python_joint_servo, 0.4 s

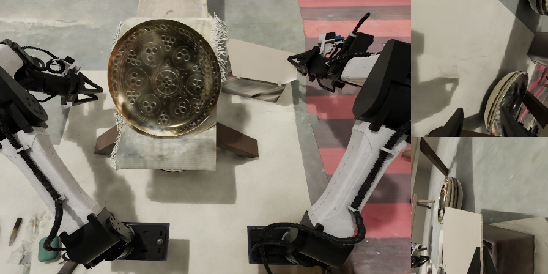R joints -21 146 95 3 -52 26, 568 -275 123, 66 59 -46, -6 -57 -82, 3. L joints 36 157 128 -78 41 24, 429 378 110, 22 -66 -72, 22 -68 70, 42. Camera 58 1 699, 36 2 -93, 2 -100 -1
right.servo_j([-0.367, 2.553, 1.656, 0.053, -0.911, 0.448])
right.gripper.move(0.003)
left.servo_j([0.633, 2.742, 2.239, -1.354, 0.719, 0.424])
left.gripper.move(0.042)

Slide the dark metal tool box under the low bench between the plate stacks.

right.servo_j([-0.261, 2.441, 1.472, 0.199, -0.933, 0.607])
right.gripper.move(0.000)
